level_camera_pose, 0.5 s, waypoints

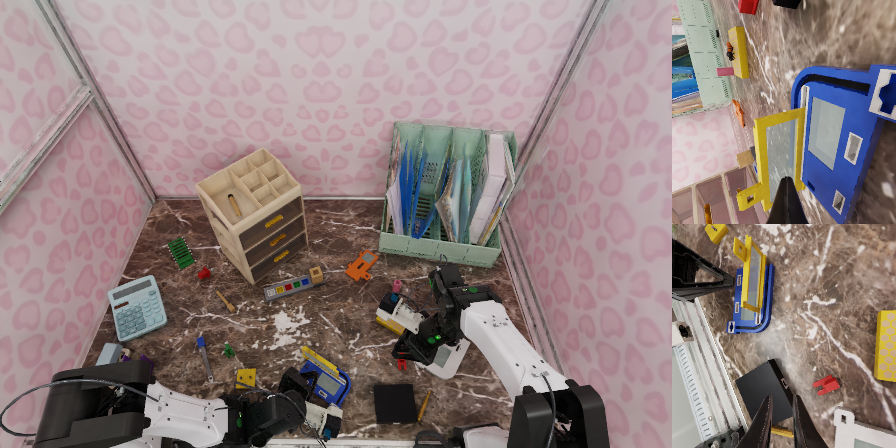R 127 793 297, -56 83 -4, 47 36 81, 19. L -60 859 262, 50 54 68, -31 84 -44, 0. Camera 912, -1 77 63, 100 1 0
R532698324444583496547536581019 L485715316550554568469584456000

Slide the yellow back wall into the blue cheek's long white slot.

R514703324465593486563534570019 L484715316549555568468584455000
